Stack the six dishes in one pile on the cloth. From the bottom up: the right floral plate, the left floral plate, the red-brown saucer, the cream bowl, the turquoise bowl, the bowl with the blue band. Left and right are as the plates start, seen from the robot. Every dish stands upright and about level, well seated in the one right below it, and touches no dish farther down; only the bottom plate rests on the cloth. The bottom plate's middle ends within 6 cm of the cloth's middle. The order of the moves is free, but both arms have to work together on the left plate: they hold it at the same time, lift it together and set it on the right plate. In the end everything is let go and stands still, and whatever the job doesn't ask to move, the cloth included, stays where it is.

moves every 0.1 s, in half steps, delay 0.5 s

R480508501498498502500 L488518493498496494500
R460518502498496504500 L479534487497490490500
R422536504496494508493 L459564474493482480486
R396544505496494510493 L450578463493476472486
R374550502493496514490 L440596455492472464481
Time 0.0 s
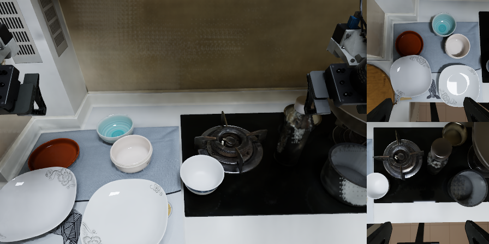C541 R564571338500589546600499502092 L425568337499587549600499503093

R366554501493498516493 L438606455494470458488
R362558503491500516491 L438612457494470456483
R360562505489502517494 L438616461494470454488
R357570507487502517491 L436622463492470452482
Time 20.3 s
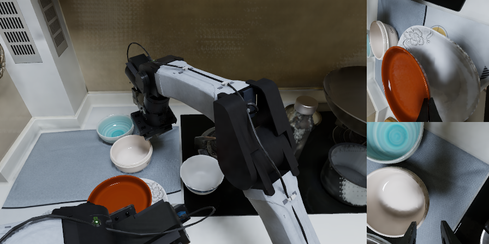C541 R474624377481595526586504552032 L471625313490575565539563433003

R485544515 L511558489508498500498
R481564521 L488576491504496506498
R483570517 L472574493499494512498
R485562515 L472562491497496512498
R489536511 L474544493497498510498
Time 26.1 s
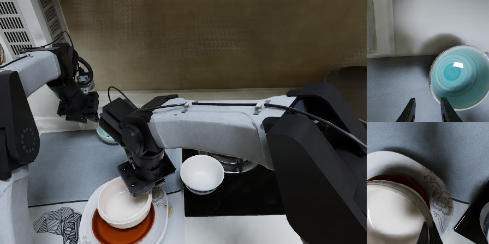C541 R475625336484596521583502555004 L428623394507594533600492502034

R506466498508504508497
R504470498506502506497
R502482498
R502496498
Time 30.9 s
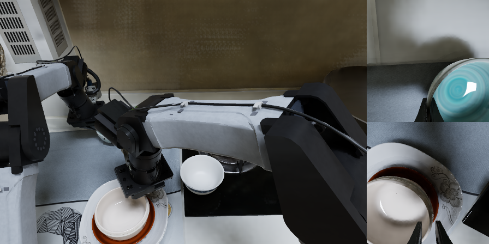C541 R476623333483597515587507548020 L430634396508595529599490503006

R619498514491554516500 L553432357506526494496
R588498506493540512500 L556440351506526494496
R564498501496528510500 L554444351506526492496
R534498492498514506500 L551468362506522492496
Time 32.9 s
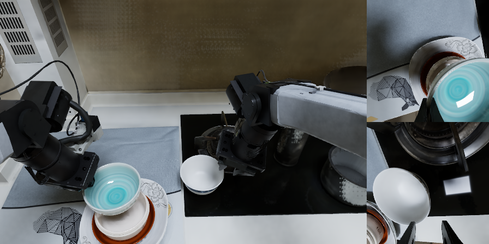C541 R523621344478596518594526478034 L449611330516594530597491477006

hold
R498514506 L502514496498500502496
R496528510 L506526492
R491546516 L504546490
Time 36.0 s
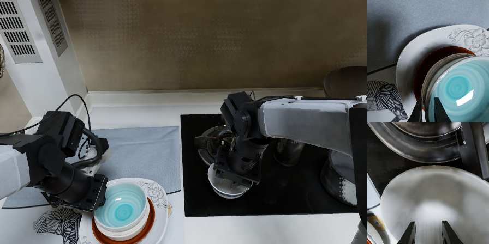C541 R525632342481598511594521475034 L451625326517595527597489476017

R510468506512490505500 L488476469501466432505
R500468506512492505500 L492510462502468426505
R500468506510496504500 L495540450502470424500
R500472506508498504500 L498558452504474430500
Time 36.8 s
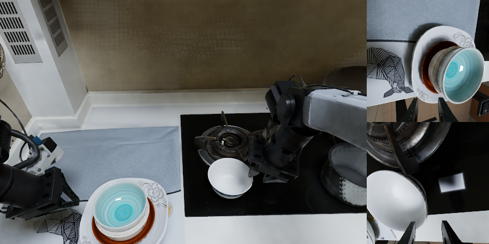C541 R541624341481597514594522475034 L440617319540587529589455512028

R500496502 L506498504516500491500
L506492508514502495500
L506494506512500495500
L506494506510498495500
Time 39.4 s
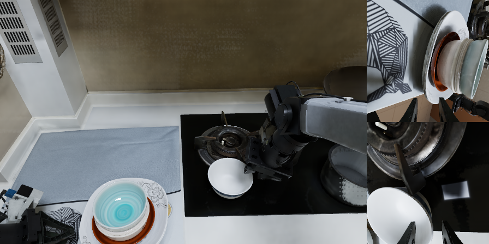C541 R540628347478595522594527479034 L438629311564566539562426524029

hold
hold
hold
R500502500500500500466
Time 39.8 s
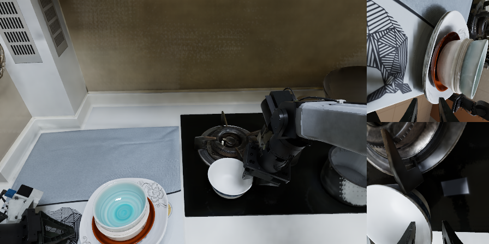C541 R539631345478596518594526477034 L438629311564566539562426524029

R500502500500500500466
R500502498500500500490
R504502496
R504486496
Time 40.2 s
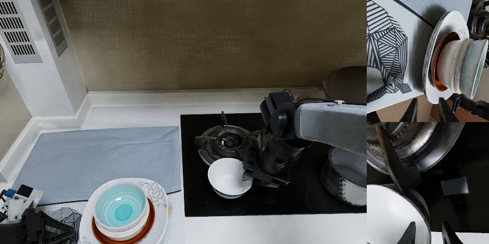C541 R539632344478596518594525477034 L438629311564566539562426524029

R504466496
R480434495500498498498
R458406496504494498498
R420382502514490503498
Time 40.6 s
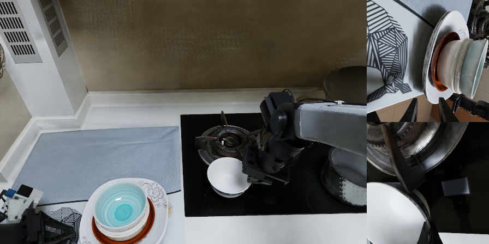C541 R538632345477596518594527477004 L438629311564566539562426524029

R398366505520490507498
R382368496520490509498
R378374490518492509498
R371394483514492509498
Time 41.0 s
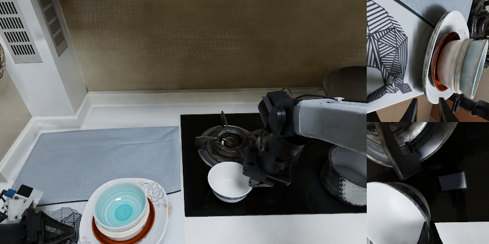C541 R538631341479597512594523476004 L438629311564566539562426524029

R365408479512494509498
R361444475508494508498
R359472473504496506498
R373488474504498506498
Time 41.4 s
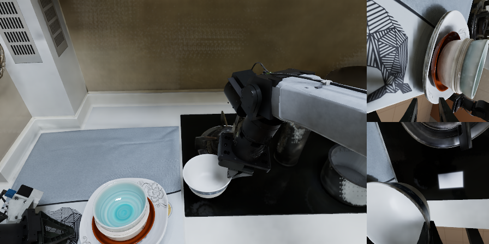C541 R523617337480598509597521486004 L438630310564566539562426524029

R383488482506500508498
R410482491505502510498
R430476498505502510498
R458472506505504510498
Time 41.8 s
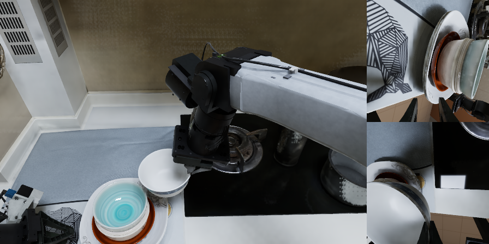C541 R498606330479597511598522499004 L438630310564566539562426524029

R471470511507504510498
R481468513507504510498
R481468513507502510498
R481468513505500510498
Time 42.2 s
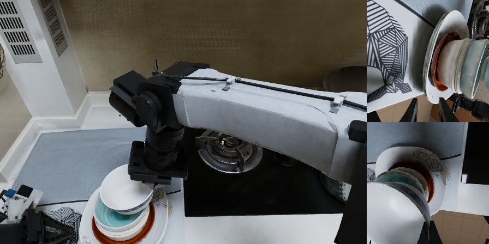C541 R481609325480598509598520503004 L438630310564566539562426524029

R481468511505500510498
R486476507504500508498
R494488504
R496492502
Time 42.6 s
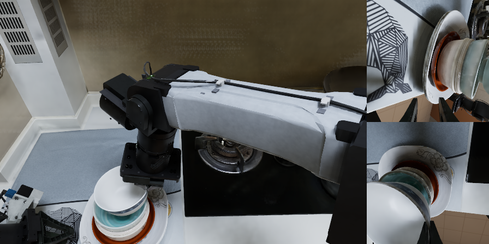C541 R479609324480598509598520502004 L438630310564566539562426524029

R496494500
R498496500
hold
hold
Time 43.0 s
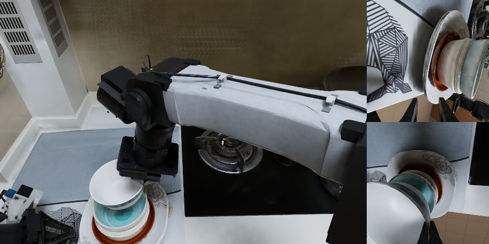C541 R477606326477597512597523502004 L438630310564566539562426524029

R492512494500500506498
R487526487499500510498
R495556480
R510576470494500498498
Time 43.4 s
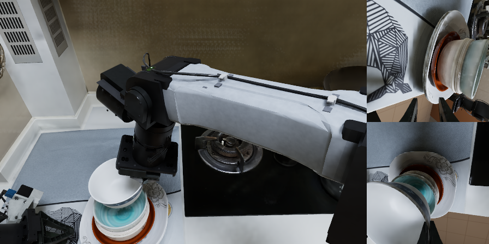C541 R477605326477596512597523502004 L438630310564566539562426524029

R513566475
R517556479
R517542483
R517540483
R517530485
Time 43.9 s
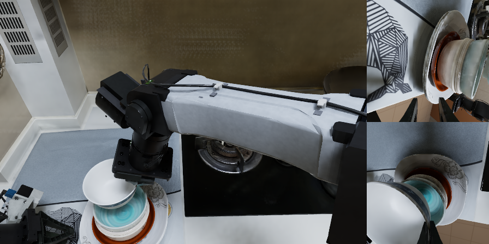C541 R473610327471595514596529502004 L438630310564566539562426524029

R517522485
R517518485
R517518485
R517518485
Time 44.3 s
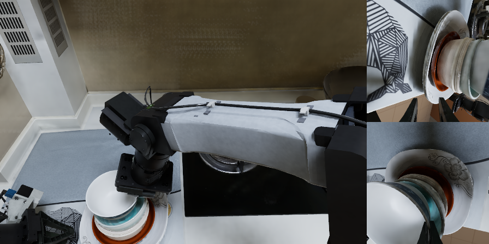C541 R473618326470594513595530502004 L438630310564566539562426524029

R517518485
R517516487496500494498
R514512491
R508508492498500496514
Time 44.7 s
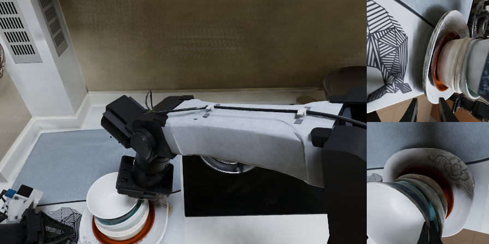C541 R473619326470594513595530502004 L438630310564566539562426524029

R502504494498500496510
R504488494498500496506
R508472498
R508444502
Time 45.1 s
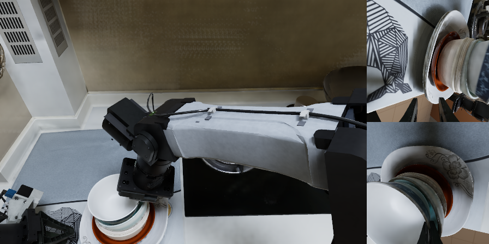C541 R474620325470594513595530502004 L438630310564566539562426524029

R503418510
R512434531501488526515
R521460551496476548515
R539514560487464561509
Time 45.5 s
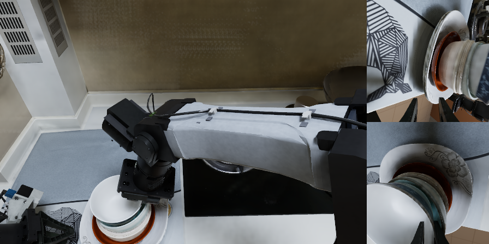C541 R474620324471595512596529501013 L438630310564566539562426524029

R550564549481454563500
R539580530479448561500
R527578521481446561500
R511554515487454553500
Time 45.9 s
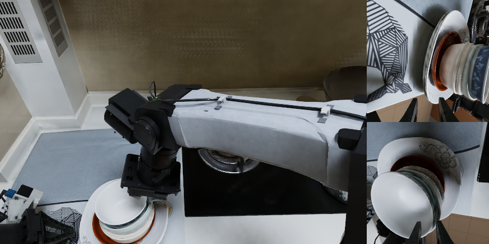C541 R478614324470595508595530501024 L438630310564566539562426524029

R503532514496464548500
R493504512502474536500
R489492511505484526500
R489488513505490518500
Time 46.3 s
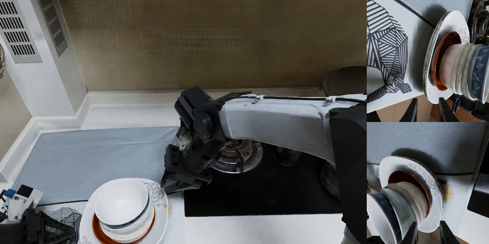C541 R489625334445583493583555507029 L438630310564566539562426524029

R493488516503496512500
R495492516503498510500
R497492518504498508500
R497494516502500508500
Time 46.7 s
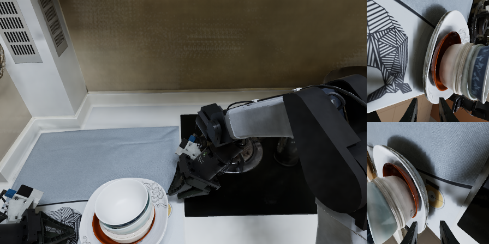C541 R491632334433571479570570514029 L438630310564566539562426524029

R495492516504500506500
R496492510
R498494508
R500498506
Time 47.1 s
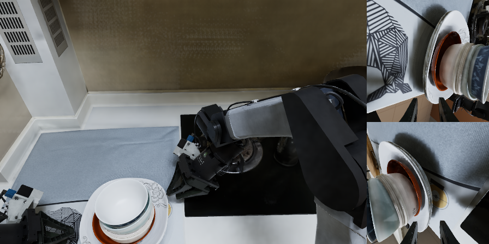C541 R490632334431569477567572517029 L438630310564566539562426524029

R500498504
hold
hold
hold
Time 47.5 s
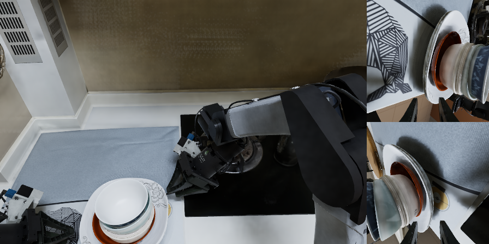C541 R490631335429567477565574517029 L438630310564566539562426524029

L504486506500504506500
L509474510497508512500
L515446521497516524500
L516424531494520534500
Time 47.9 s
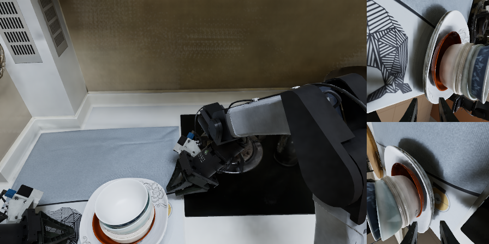C541 R490631336429567478564574518029 L438630310564566539562426524029

L520414543494524546500
L526416545489524554500
L524444543485520551500
L518470541485514549500
L506492530486506539500
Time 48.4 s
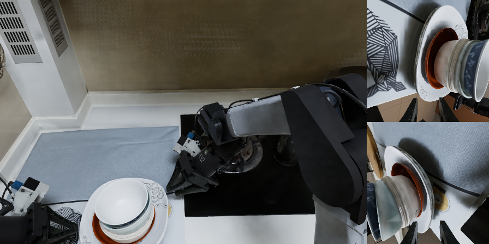C541 R490631336429567478564574518029 L441625312561571534570431519029

L501500526488502533500
L493498520495498522500
L491494518499496514500
L489492515501496510500
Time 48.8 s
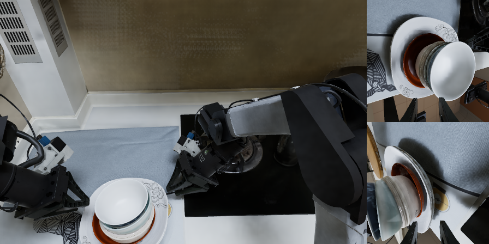C541 R490631336429567478564574518029 L448612319547585522587451503029

L493490516504498506500
L497488516504500506500
L497488516
L497492514
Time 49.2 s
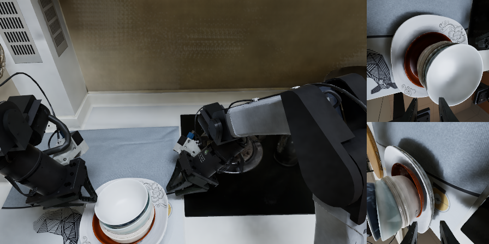C541 R490631336429567478564574518029 L450613320536592515593463503029

L498498508
L500498504
hold
hold
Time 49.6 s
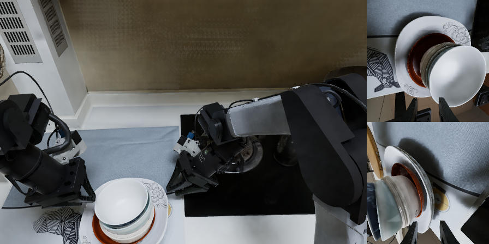C541 R490631336429567478564574518029 L449613321533593515594466504029

hold
hold
L506512500
L512524503
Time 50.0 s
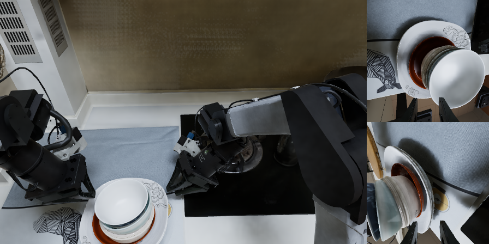C541 R490631336429567478565574517029 L449612322532593516594467504029

L516540501
L519560489492498498500
L517564483488498497500
L513556481488498499500
L507540480490498499500
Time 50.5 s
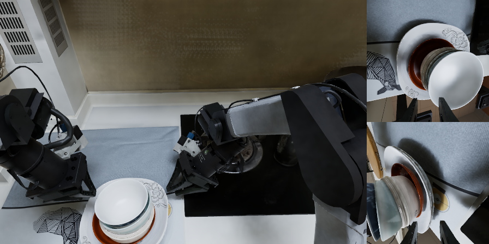C541 R490631336429567478565574517029 L449612324532593518594467502029

L503530478490498499500
L499524480490498499500
L499522480492498500500
L499522482492500500500
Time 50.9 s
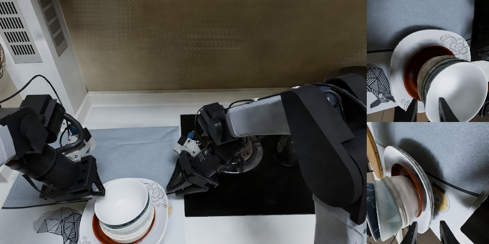C541 R490631336429567478565574517029 L452616326532592520594467501029

L499522482492500500500
L501516486494500500500
L501510490
L500504494
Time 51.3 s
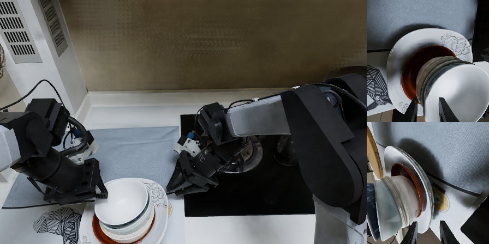C541 R490631336429567478565574517029 L453619326532593519594467502029

hold
hold
hold
L498494498
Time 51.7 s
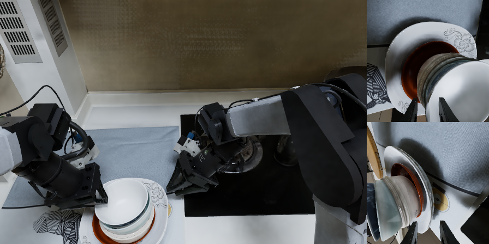C541 R490631336429567478565574517029 L453621324532593517594467503029

L496488498
L496490498
L498490504
L500490506504500500492
L500490506504500500492
L500490506504500500475
L498490506504500500479
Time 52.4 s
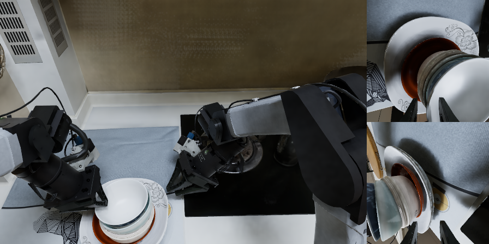C541 R490631336429567478565574518029 L453622323532593515594467504029

L498492506
L500492506
L500474506
L500456506
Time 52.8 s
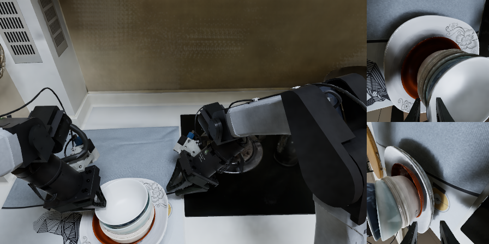C541 R490631336429567478565574518029 L453622323532593515594467504014

R498482498500502494500 L496422508
R496460496503504490500 L491396514508502500498
R489426487511510475500 L449408521512502499498
R477398485520516461500 L409434523512502499498
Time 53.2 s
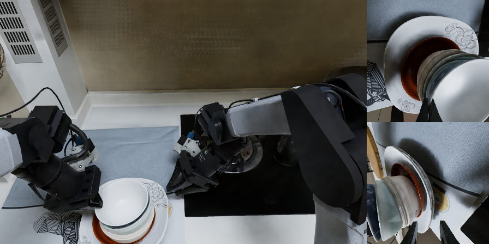C541 R490631336429567478565574518029 L453621323533593515594466504004

R465404478529522445500 L393464517510506499498
R469428480531532433500 L401480515508514496498
R477474477530540423500 L427484514510518497498
R483500483534546420500 L449486517512518497498
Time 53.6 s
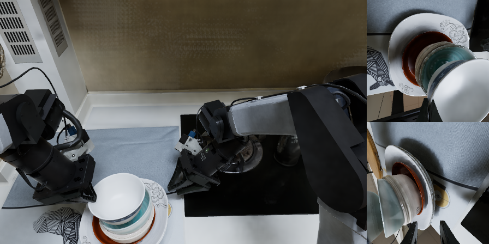C541 R491628335431570479568572516029 L451611321532594512594467506004

R488508491536546424500 L477488515510516495498
R488510501538546428500 L493488514508512494498
R495516514533540442500 L503490512508508494498
R495514518530532457500 L505488512508504494498
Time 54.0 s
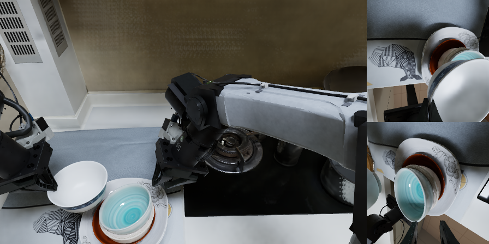C541 R485613328447584490581554522029 L434605323529594514594469512004

R499508524523524473500 L505490512506504492498
R499504522517516485500 L505490510506502492498
R499506518511510489500 L505492510504502494498
R497508512506504490500 L504494506
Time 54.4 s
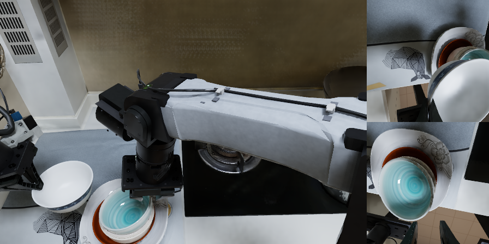C541 R480611320483598508598516515029 L427605323530594514595469506004

R496510510504502492500 L502498504
R496512508502500492500 L502500502
R498510504502500494500
R496504502
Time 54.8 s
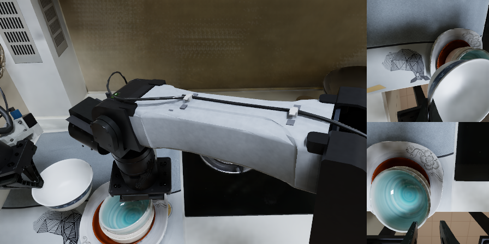C541 R480611321499598519600500504029 L427604324531594515595468504004

hold
hold
hold
hold
